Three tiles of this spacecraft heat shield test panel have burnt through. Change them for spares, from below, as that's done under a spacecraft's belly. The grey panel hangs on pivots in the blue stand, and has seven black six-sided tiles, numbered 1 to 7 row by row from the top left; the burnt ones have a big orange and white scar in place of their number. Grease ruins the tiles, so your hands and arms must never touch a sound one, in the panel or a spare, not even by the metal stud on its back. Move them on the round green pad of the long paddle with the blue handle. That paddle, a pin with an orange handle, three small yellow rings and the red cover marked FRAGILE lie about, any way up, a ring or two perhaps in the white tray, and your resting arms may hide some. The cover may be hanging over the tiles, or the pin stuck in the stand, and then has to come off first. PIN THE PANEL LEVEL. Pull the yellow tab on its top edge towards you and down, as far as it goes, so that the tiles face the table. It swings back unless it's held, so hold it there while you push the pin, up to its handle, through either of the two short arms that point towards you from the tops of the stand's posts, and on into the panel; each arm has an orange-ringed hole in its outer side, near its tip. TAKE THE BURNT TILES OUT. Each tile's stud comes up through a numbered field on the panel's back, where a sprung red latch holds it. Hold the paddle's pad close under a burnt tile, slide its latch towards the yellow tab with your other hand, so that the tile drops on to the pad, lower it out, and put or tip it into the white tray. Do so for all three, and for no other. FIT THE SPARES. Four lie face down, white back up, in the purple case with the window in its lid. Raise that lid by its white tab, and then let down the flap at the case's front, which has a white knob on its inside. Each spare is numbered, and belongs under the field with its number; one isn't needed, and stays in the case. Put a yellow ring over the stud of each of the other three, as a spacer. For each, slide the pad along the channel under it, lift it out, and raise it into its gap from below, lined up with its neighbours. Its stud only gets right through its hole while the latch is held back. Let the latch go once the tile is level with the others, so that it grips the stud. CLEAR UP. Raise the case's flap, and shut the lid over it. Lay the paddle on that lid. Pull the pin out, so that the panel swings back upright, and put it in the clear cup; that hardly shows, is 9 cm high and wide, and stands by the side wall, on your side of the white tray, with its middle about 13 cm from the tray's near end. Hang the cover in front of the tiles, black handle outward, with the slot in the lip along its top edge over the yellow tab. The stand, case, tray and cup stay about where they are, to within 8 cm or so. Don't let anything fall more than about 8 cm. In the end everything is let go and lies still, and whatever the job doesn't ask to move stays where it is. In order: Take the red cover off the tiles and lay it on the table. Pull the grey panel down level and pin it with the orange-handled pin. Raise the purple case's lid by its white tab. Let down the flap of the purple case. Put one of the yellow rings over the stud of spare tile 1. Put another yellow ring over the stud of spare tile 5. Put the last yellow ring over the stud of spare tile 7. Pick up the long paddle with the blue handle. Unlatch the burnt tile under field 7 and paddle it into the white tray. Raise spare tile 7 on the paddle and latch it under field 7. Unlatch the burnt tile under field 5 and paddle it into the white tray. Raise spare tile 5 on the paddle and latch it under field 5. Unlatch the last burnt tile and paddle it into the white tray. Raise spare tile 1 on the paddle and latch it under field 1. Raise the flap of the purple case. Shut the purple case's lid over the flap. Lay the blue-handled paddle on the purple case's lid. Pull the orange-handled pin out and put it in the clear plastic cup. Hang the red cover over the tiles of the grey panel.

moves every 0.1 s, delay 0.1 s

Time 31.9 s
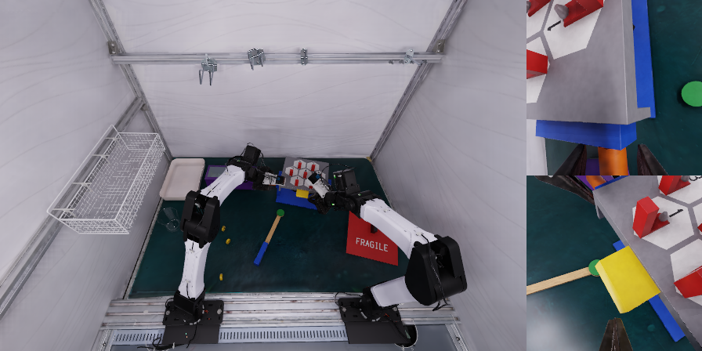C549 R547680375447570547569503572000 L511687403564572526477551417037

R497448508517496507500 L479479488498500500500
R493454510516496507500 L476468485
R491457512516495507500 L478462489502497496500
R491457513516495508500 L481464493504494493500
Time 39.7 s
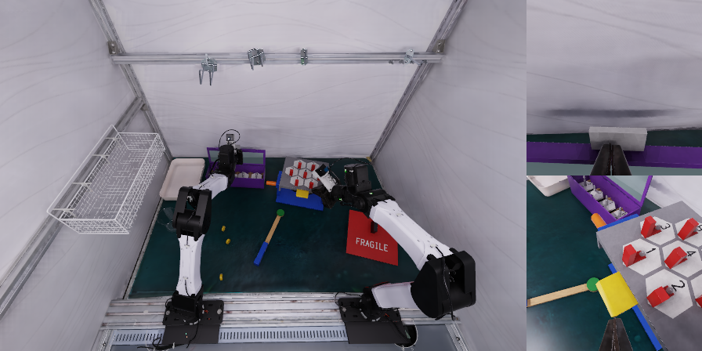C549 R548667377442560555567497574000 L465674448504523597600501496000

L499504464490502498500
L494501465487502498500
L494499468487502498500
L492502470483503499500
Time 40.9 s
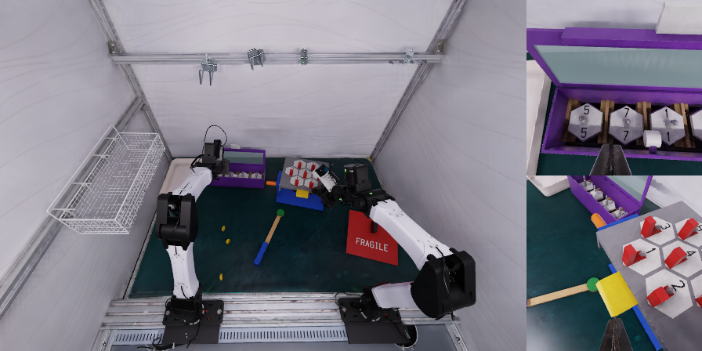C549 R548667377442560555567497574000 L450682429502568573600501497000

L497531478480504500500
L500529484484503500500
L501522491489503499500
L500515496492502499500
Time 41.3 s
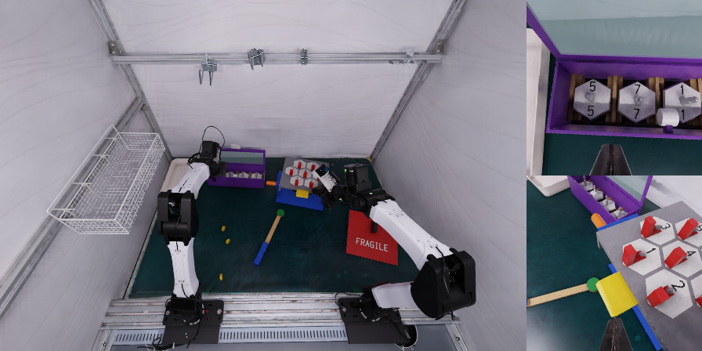C549 R548667377442560555567497574000 L447689426501579561600501496000

L501509495494502499500
L502507496496502499500
L504507497497502499500
L504509498497502499500
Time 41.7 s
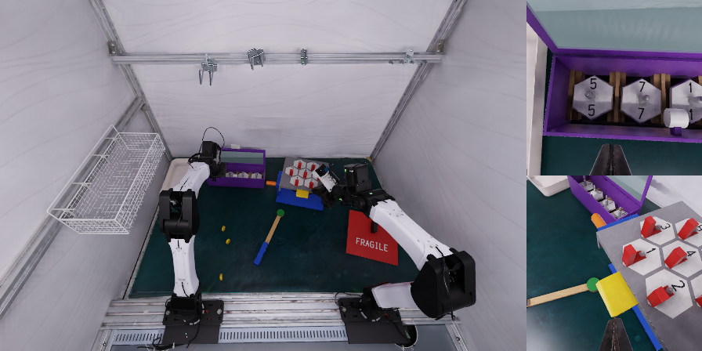C549 R548667377442560555567497574000 L446691426501581559600501497000

L504511500
L504509500
L504504500
L504499499
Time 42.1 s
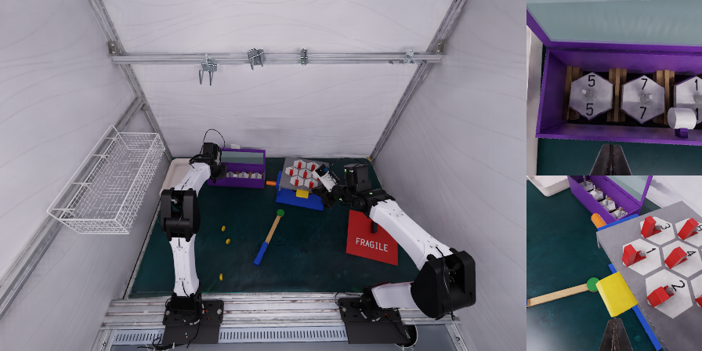C549 R548667377442560555567497574000 L446695426501582557600501497000

L504497499
L504498499
L504498499
L503498499
L503499498
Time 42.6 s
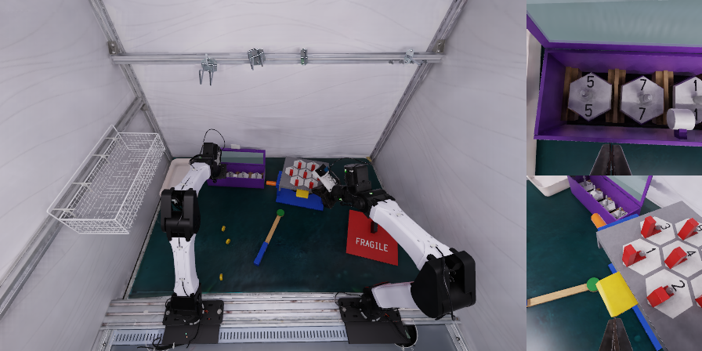C549 R548667377442560555567497574000 L447694426502582558600500496000

L502500498
L501501497
L501501497
L500501498
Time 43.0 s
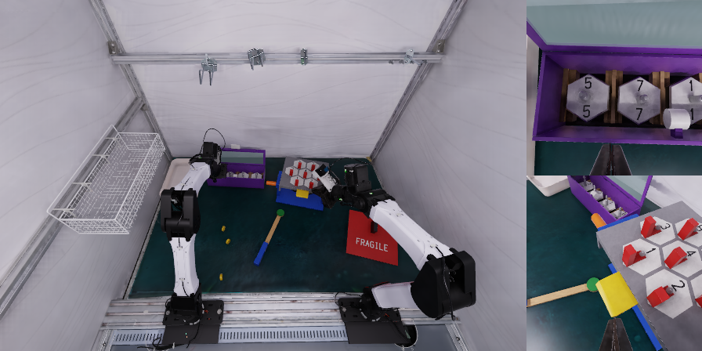C549 R548667377442560555567497574000 L447694426503582558600500495000

hold
hold
hold
hold
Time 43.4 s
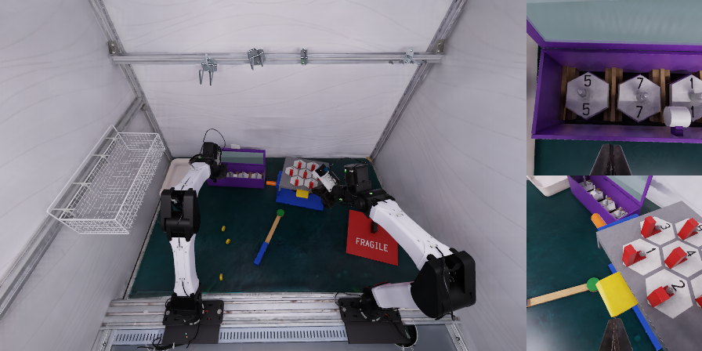C549 R548667377442560555567497574000 L447694426503582557600500495000

L500504503
L500508506
L500515511
L500521514499500500500
L501524516
L502523516499501500500
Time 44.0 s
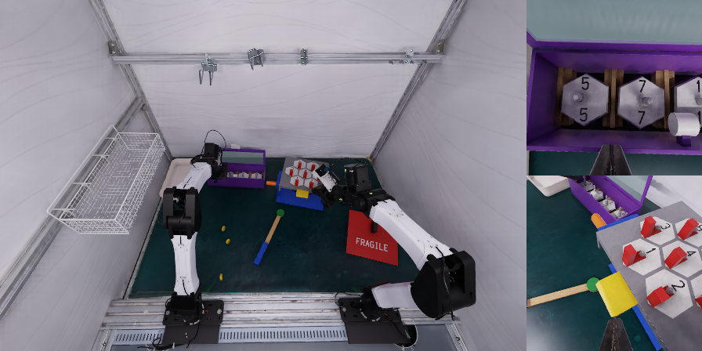C549 R548667377442560555567497574000 L447698428503583556600500495000

L501515510500502500500
L501513501499504500500
L499510488499503500500
L497511478
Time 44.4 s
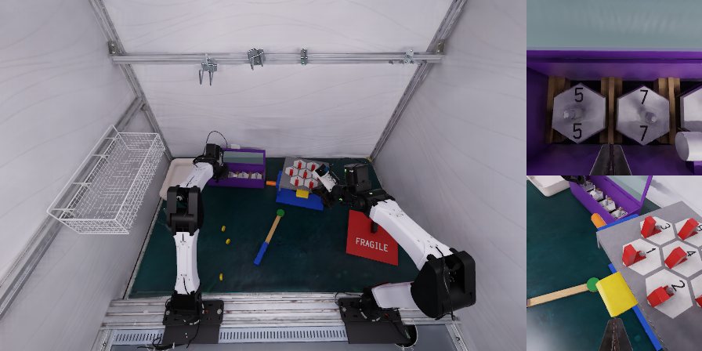C549 R548667377442560555567497574000 L448702431504583556600500493000

L495515469
L495513468
L495508475503499500500
L496505481506499500500
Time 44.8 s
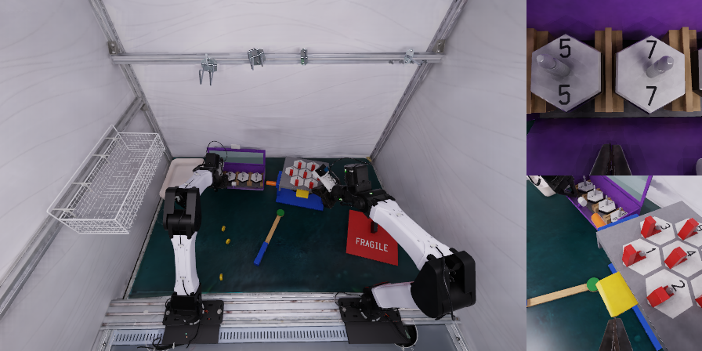C549 R548667377442560555567497574000 L447711421505586550600500491000

L496506487506499500500
L496509491506499500500
L497509494504499500500
L497509494
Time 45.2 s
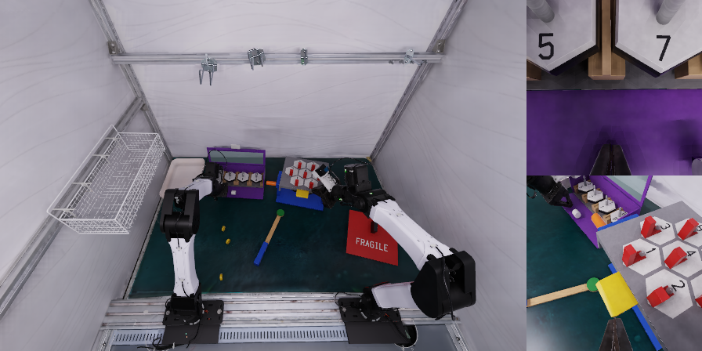C549 R548667377442560555567497574000 L447718415505586551600500491000

L497504496
L497504495
L497500490498499500500
L496496486496499500500
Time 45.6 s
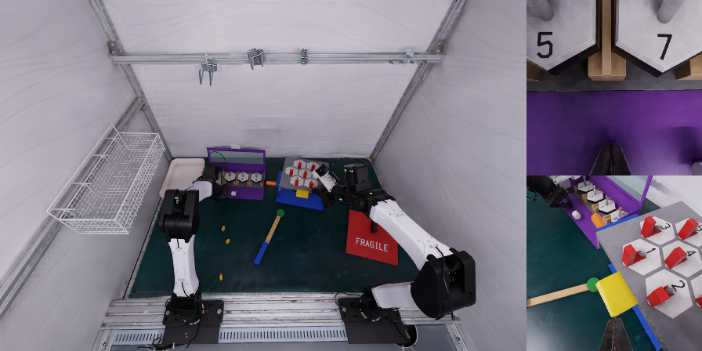C549 R548667377442560555567497574000 L447718416505584554600500491000

L496482484495498500500
L496468482495498499500
L499461482496496498514
L501457486499495496506
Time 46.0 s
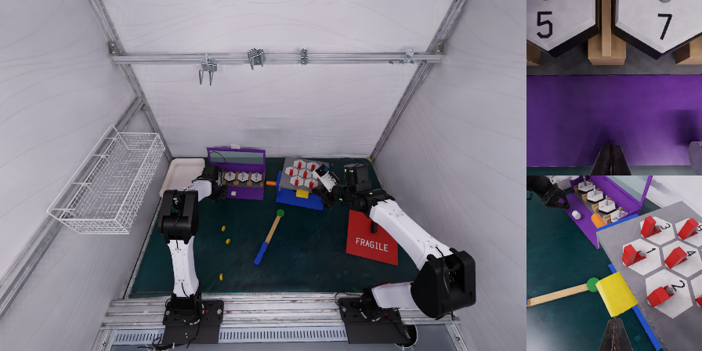C549 R548667377442560555567497574000 L447716412505587549600500491001

L504467479496490493505
L506481470492486490500
L507491461488482487508
L507496455486480486506
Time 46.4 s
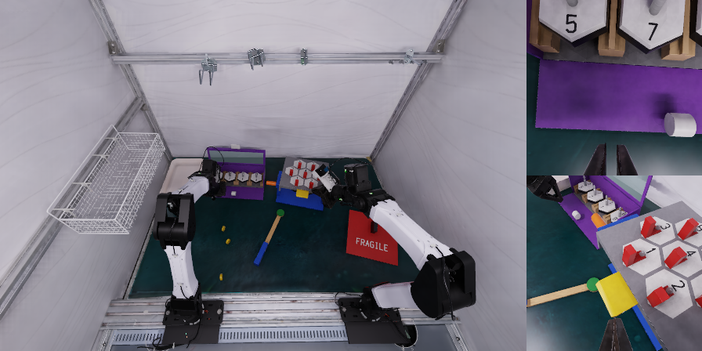C549 R548667377442560555567497574000 L447708407505589546600494500008

L508499451485479486509
L509500450484479486506
L509500451484478487509
L510499450484478487507
